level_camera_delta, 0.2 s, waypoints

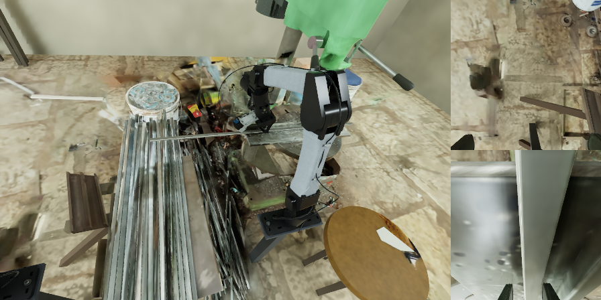R 232 539 603, 36 93 7, -24 2 97, 24. L -586 336 310, -12 89 43, 96 -1 28, 92. Camera 569, 10 75 65, 99 -14 0

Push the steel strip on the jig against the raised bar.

R497475505502500499499 L500500500
